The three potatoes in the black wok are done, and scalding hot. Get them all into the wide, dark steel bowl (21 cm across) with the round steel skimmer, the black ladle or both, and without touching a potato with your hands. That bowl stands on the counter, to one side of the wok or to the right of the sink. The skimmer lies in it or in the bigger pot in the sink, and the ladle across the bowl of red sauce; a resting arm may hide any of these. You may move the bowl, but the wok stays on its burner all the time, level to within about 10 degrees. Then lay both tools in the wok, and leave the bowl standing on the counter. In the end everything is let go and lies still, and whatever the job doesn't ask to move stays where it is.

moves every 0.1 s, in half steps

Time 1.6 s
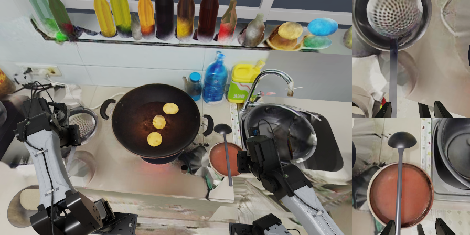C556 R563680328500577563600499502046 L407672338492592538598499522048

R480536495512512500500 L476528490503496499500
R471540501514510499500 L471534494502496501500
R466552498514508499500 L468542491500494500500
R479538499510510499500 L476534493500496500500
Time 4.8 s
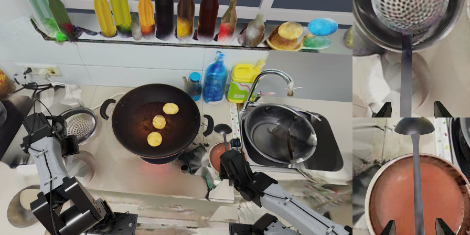C556 R554699332501572569600499499046 L399688338490592537596499528048

R506496506
R506498506
R506496506
R507496504
R507496504
R506496506
R506496506
R508510518 L492524505502500501500
R509520531504502500500 L488540509504502500500
R510526527 L492542505
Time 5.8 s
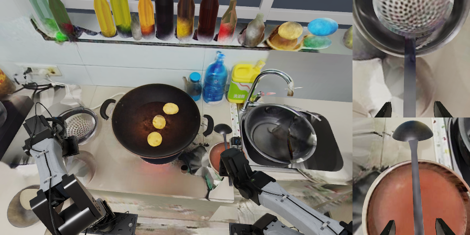C556 R554701336502570571600500496046 L397693340489591539596499528048

R508528518 L497538505501504498500
R503522518 L497528510503504499500
R503520518 L496528507503504499500
R502518515 L497524505
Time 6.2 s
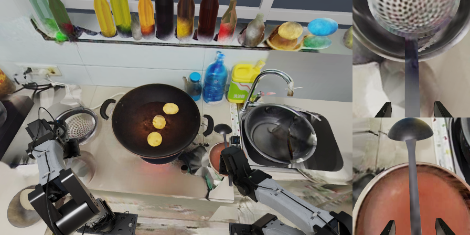C556 R555704339503571571600500496046 L396698341490591541596499527048

R502516513 L500518504
R500514512 L501514505
R500514512 L500514507
R500514512 L502516508
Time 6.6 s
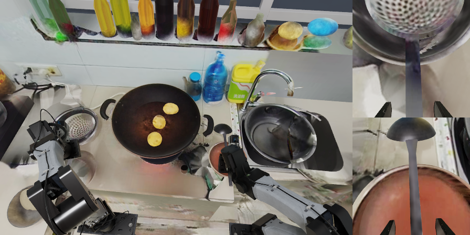C556 R555706341502571571600500497046 L395701342490591541596499526048

R501512510 L503516507
R503508507 L504510505
R502504504 L507504504
L506500506
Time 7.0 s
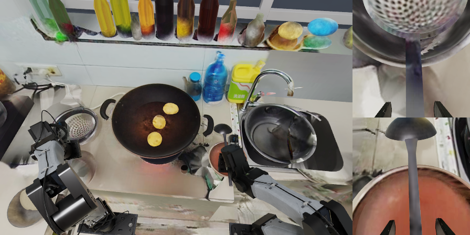C556 R555708342502571570600500497046 L395702342490591541596499526048

L505500503
L505500503
L505500503
L505500503
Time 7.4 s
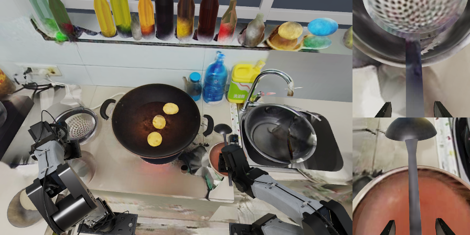C556 R555708342502571570600500497046 L395703342490591541596499526048

L505500503
L505498503
L502498504
L502498504
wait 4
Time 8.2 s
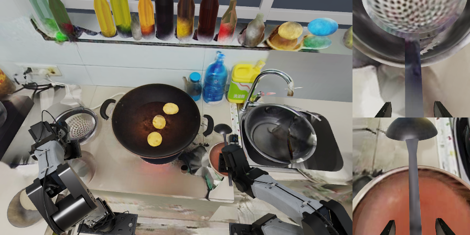C556 R555708342502571570600499498046 L395703342490591541597499526048

hold
hold
hold
hold
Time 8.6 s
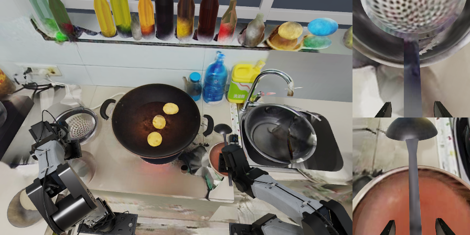C556 R555708342502571570600499498046 L395703342490591541597499526048

R500500500499500502460 L499498502500500500460
R500500500499500502460 L499498502500500500460
R500500500499500502478 L497498501502500501474
R500500500499500502483 L497498501502500501484
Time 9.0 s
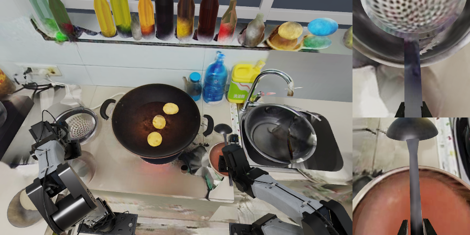C556 R555708342502571570600500498018 L396703342490591541596498526017

R498500499499500502483 L500498500500500500484
R498500499500500500483 L500498500500500500484
R498454499 L497452501
R498410499 L497408501
R497366505503496502490 L494366506
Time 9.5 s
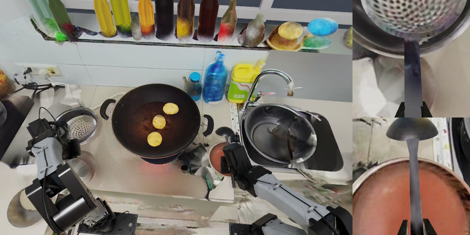C556 R557705338504577564600496498018 L398698340495594535596495527017

R489334522514492508490 L484340519513500510490
R485356533522492511490 L480372523518500513490
R489358526520488510490 L475374515520508514490
R497360512511482504490 L477370500517514510490
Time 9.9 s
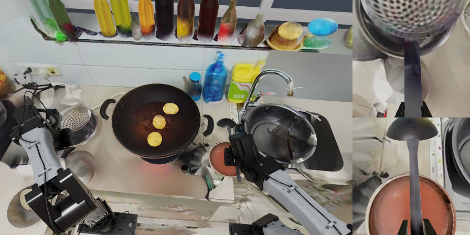C556 R557689339501577564600497502018 L396680341494593537597496526017

R497332512513478505490 L467346501523524512490
R489356519521480508490 L468384511523522512490
R490358513521478508490 L470392508522528511490
R488368493511470504490 L499396495519536511490
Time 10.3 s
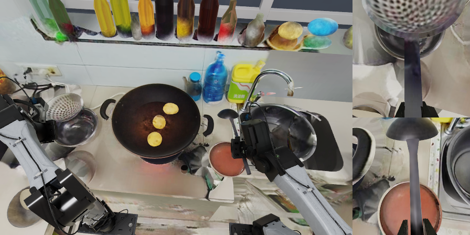C556 R558671340495576564599498510018 L392663340496590543598496518017

R481350489513460505490 L512378488524544519490
R466372487515454506490 L545394487525548524490
R458410480513452505490 L566420486521548527490
R460442476510456503490 L574440481518540525490
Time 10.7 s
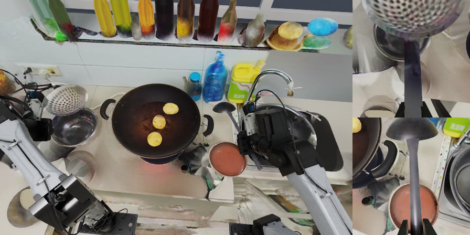C556 R556658337481576563596500529018 L397652337498587549600503499017

R461456475510460503490 L583452477515538525490
R460456474511460504490 L591468475513534522490
R459458471511460504490 L594484472507532520490
R454460468510458506490 L590492470504530521490
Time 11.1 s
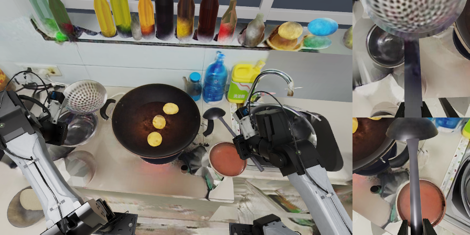C556 R551659334471577557590500544018 L412647335498584554597515481017

R452460467512456507490 L586494469503530523490
R454462468512460507490 L572496473503524523490
R445472463512454507490 L565502476504524525490
R438482459510448506490 L560508477504524528490
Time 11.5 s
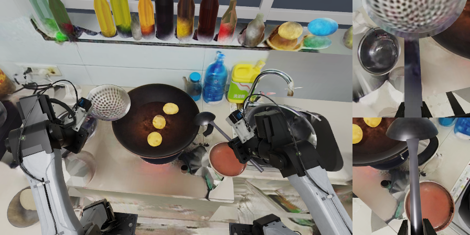C556 R546658330461576552580501560018 L427648332500584555588526461017

R435498457509444505490 L539514486506526529490
R438512459504448505490 L514516492507522527490
R446512466504456505490 L499514497505516524490
R454508472506464506490 L497512498504516521490
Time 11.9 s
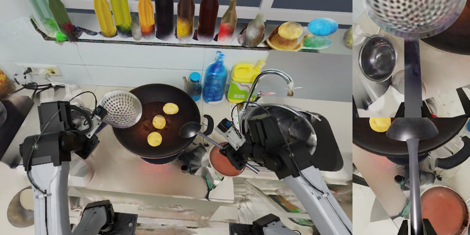C556 R538662326450576542565501576018 L431652331498583555580535451017

R458508477506468506490 L496506500505516519490
R464508479504474505490 L496502500507514516490
R467504481503476507490 L496500500508514514490
R471500483501480505490 L496500500506512513490
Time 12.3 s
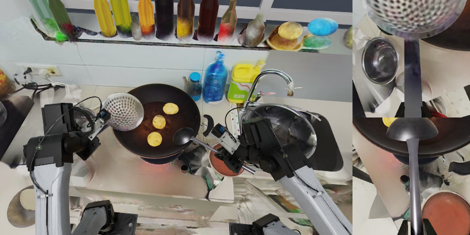C556 R535665324446576537557500582018 L431654332496583556574540446017

R472500484501480505490 L497498498505512512490
R472500484501482505490 L498498499506510510490
R472500484503482507490 L497498501507510511490
R474498485503484507490 L498498499507508509490
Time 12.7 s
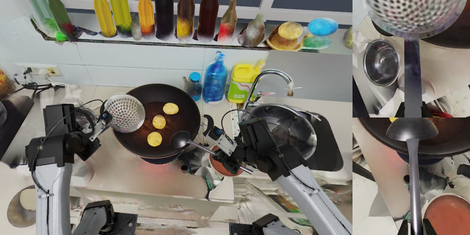C556 R533668323444576534553500585018 L431655332496583556571542443017

R479492485501486505490 L498494496507506509490
R482488487501488505490 L498492496506504506490
R483486490501490505490 L499490497507504504490
R486484489503492507490 L499490497507504504490
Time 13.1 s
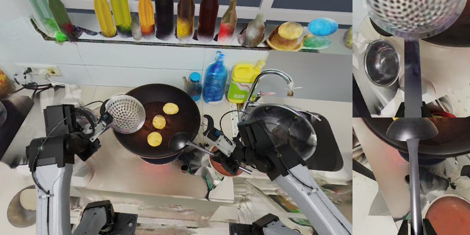C556 R533668323444576533551501586018 L431656332496583556569543442017

R486484489503492507490 L499490497507502504490
R486484489503492507490 L499490497507502504490
R486484489503492507490 L499490497507502504490
R486484489503492507490 L498490496507502504490
R486484489503492507490 L497490498507502504490
R486484489503492507490 L497490498507502504490
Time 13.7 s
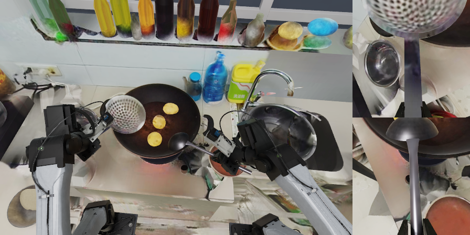C556 R532668323443576532551501586018 L431656332496583556569543441017

R487484490501494505490 L498492499505502503490
R492486493501496505490 L499492497505502503490
R495486497 L498492496505500503490
R497488498 L498490496505500503490
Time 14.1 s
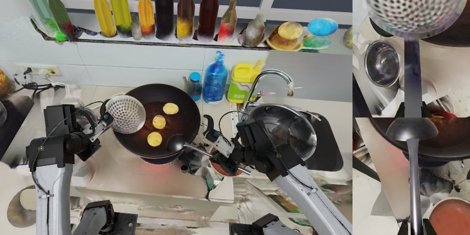C556 R531668322442575531549502587018 L431656332496583556568543441017

R498488499 L497490498505500503490
R498488499 L497492498505502503490
R498488499 L499490497505502503490
R498488499 L499492497506502501490
R498488499 L499492497506500501490
R498488499 L499492497506502501490
R498490499 L499492497506502501490
R499490502 L499492497505502503490
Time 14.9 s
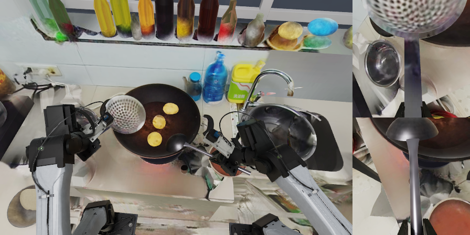C556 R531667322441575531548502587018 L431656332496583556568543441017

R499492502 L501492498506502501490
R499494502 L499492497506502501490
R499494502 L499492497506500501490
R495492504499500495490 L510506492514500515490
R491492507495500488490 L518520485522500529490
R488492512494502483490 L517530475527494541490
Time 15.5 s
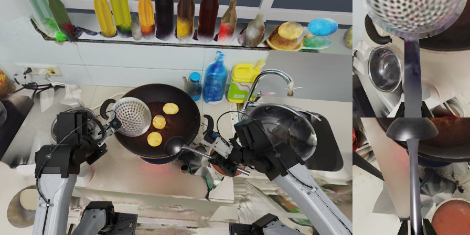C556 R529667320442577527546503589018 L437659331494579561559552439017

R490492520494504478490 L503530476530482543490
R494498522496506479490 L488524481531474542490
R495502525498508480490 L479524485529470541490
R496510523499510483490 L475520487525472536490
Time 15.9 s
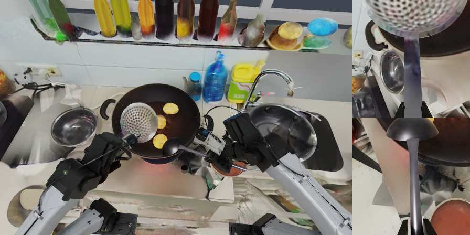C556 R526667322448582524544502590018 L443664328483568571549569446017

R498518520499510486490 L474512489522474529490
R497524521498510487490 L472510493518476525490
R493528524497508489490 L477508496514480523490
R487528525497508489490 L482504499510486518490
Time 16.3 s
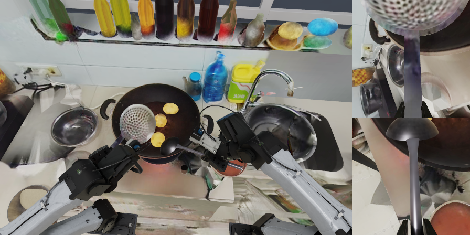C556 R524669323451584524545501589018 L443667326472562573545576453017

R483526525496508491490 L487500499510488511490
R478522524498508492490 L488494500510490506490
R475518527500506493490 L488494500509492505490
R474512529501506494490 L488494500509492505490
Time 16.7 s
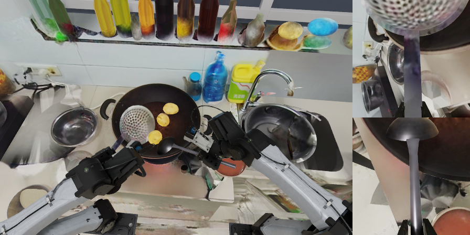C556 R520673326453585524546501589018 L443668325469561573544577454017

R472510528500506496490 L491494499507494504490
R470508527500506496490 L495496497506496501490
R469504528 L499498497
R471502529501506498490 L502500497501500498490
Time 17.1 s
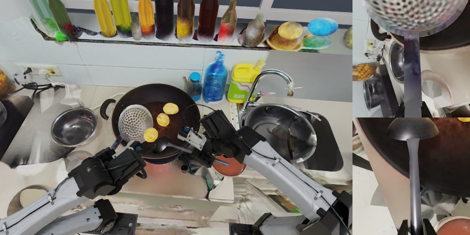C556 R515674328452585523545501589018 L443668325468560574545578456017

R475500530501508498490 L502500497
R478496529502508497490 L501502494499498497490
R478492529504508498490 L501502494
R480490530505508499490 L500500496498498496490
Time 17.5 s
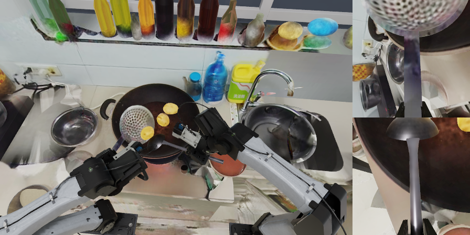C556 R511674330452585523545502589018 L444669325469561573547577456017

R483488529504508500490 L500500496
R483486529504508500490 L500498496496500495490
R483484529506508501490 L500498496494500494490
R481482528507508504490 L500498496492502493490
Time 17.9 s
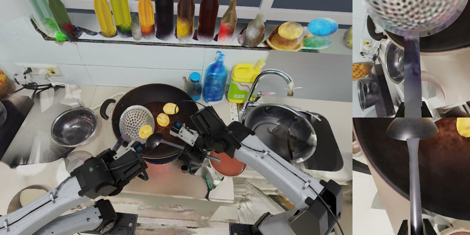C556 R509673331452585523545502589018 L444669324469561573549576457017

R480480530507508504490 L502496497493502491490
R477478531509508505490 L502496497491504488490
R477476531509508505490 L505496496490506485490
R482480526508506507490 L504494498488508481490
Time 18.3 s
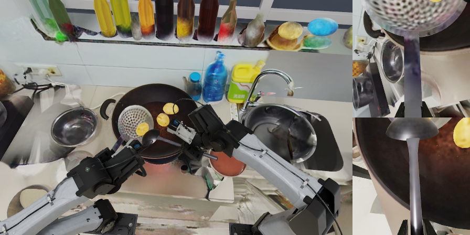C556 R506671333449582525545501589018 L444670325472565571555571456017

R488486523507508504490 L500492500486508480490
R495486520504508505490 L495490501482510475490
R500486516504508505490 L491488504480512472490
R503486514504506505490 L488486505482516468490
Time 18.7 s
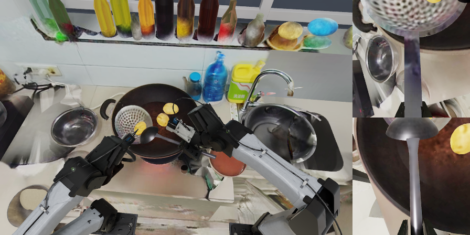C556 R504670334447581527546500589018 L441670326480575563567557453017

R506484510506506506490 L492484505483518466490
R511484504505506508490 L500478504484522465490
R517482499505506508490 L503474507483524462490
R525486494504506509490 L507468509484522460490
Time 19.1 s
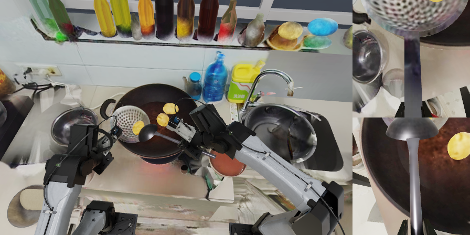C556 R504668334444577529545499589018 L437670327496585553577537448017

R532488493504506509490 L507460509487522460490
R543490495502508508490 L502450524493522465490
R550492495502510508490 L493442543497522470490
R551496500501512505490 L491440567508526486490
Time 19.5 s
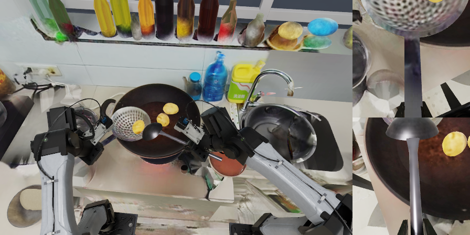C556 R510665332441574532548500588018 L434667330513591539579514441017

R550502502501514503490 L493440582519530500490
R550506506498514499490 L494440585525532508490
R538508506498512499490 L496442565524526507490
R540510507497512498490 L498446566522526511490
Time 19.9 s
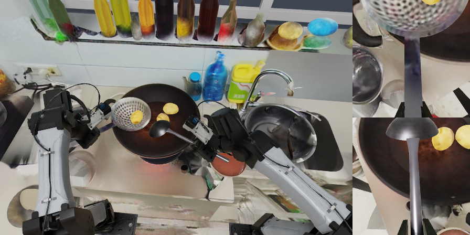C556 R515664332441572536552500585018 L431664342515591540572518433017

R544514505497514498490 L498446573524526514490
R547514507496516495490 L495444583525528517490
R539512505498512496490 L493450563521522515490
R535510504498512496490 L493452554520520514490
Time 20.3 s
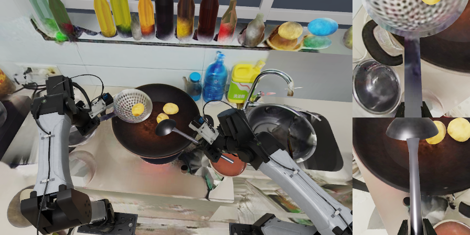C556 R520665333443573538556500583018 L429661352513590542563525427017

R535512504496512495490 L495452551520518514490
R534512506496512495490 L497450552521518512490
R531512507498512496490 L498454543519516511490
R527512505498510496490 L499456537518514509490
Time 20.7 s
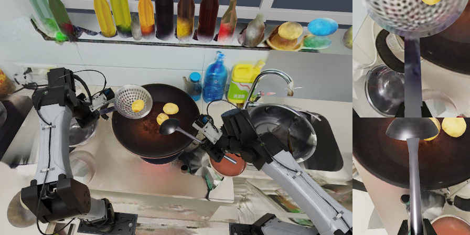C556 R523665333444573539558500581018 L428659359511589544556531423017

R526512504498510496490 L499456532516512507490
R525512505498510496490 L500456531518510506490
R526512504498510496490 L501456529518510506490
R526512504496510495490 L501458526516510505490
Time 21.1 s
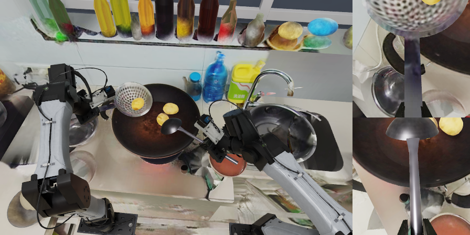C556 R524665333445573540559500581018 L427658362510589545553533422017

R525512505496510495490 L501456529516510505490
R522512506498508496490 L503460523516508505490
R520510505498508496490 L504462516515506502490
R519510504498506496490 L505462512515506502490
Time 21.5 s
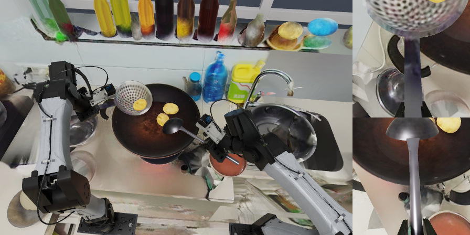C556 R525665333445573540560501580018 L427657364509589545551535421017

R517510503498506496490 L505462512513504501490
R515510502498506496490 L505462512514504499490
R515510502498506496490 L503464511514504499490
R515510502498506496490 L504464509514504499490
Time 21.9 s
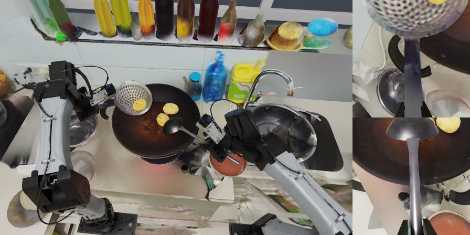C556 R525665334446574540560501580018 L427657364509589545551535421017

R515510502498506496490 L504464509514504499490
R515510502498506496490 L504464509514504499490
R514508504499506497490 L504464509514504499490
R510506503 L504464509514504499490
R507504504 L505468508513504498490
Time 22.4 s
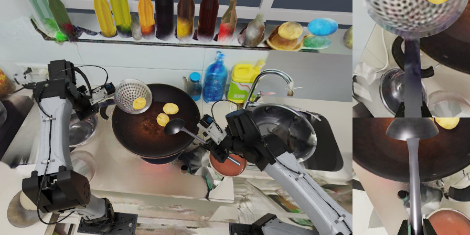C556 R526666333446574540561501579018 L427656365509587548550538422017

R507502504 L507474504510504499490
R505502503 L507482500505502499490
R505502503 L504486498
R504502505 L503486499
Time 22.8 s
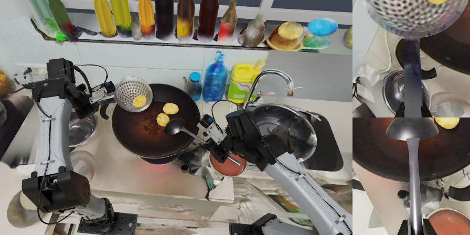C556 R526666333446574540561501579018 L427654365509587549549539422017

R504502505 L504488498
R504502505 L504488498
R504502505 L502490497
R504502505 L502490497
R504502505 L504490498
R502500504 L504490498
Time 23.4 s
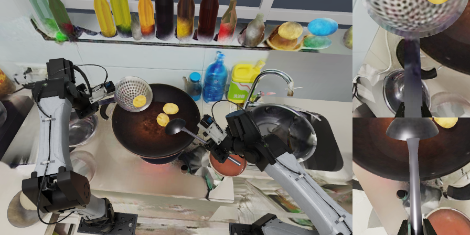C556 R527667333447574541562500579018 L427654366509587549549539422017

L502490497
L502490497
L504490498
L504490498
R523500520498494499490 L523488486509492508490
R546500539499486497490 L542488476513484517490
R544498543501480498490 L547492465511480516490
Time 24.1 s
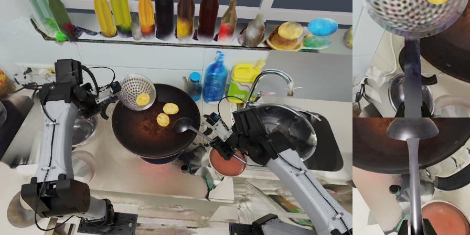C556 R534669337451577540565501576018 L433652365505584555546546424017

R510494534500474496490 L533520457513476524490
R486494524498472492490 L516550465518476532490
R473502519495478488490 L506570462517476538490
R471510518494484487490 L500574461516478540490
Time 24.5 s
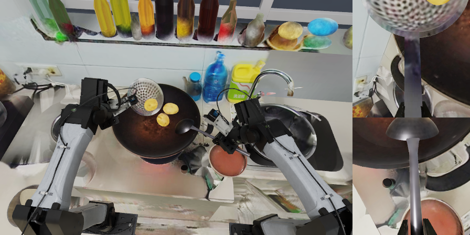C556 R536672341453582532559502581018 L442658361494576565539561432017

R475510515495488488490 L490554466516478535490
R475510515499490490490 L486536468515478530490
R474504517501492494490 L484522472512478523490
R468502518501494494490 L484514479512480519490
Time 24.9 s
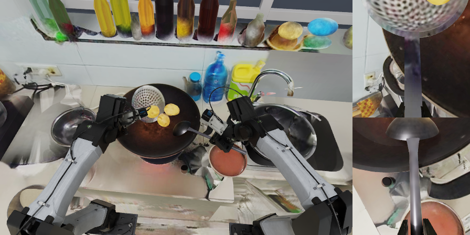C556 R533674342456585529557502582018 L446663358484570570532570437017

R462502524500494496490 L481512482508480514490
R459502527 L480512483505482512490
R458502528 L479512485503484511490
R458500528 L480512483501484510490
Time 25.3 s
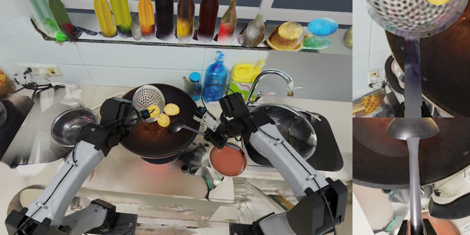C556 R528674346456585528555501584018 L447663357481567571532573439017

R456500527 L480514483500486507490
R455498529 L481514482500486507490
R456496527 L483516481499486506490
R456494527 L489516479497490505490
